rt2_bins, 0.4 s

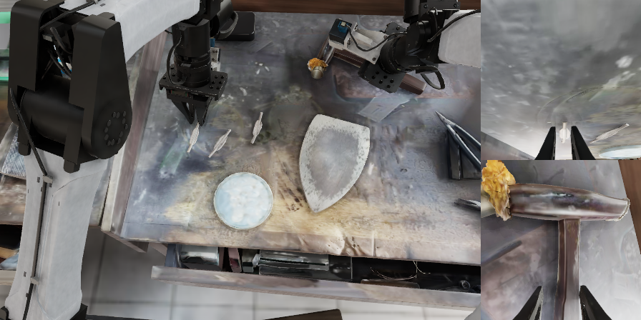R 515 -198 26, 50 17 -85, 82 -40 40, 38. L 386 123 18, -31 6 -95, -18 -98 0, 17. Camera 56 -3 570, 41 6 -91, 7 -100 -4

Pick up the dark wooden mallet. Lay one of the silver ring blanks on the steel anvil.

0 130 129 124 128 129 128 155 128 128 126 128 128 128 211
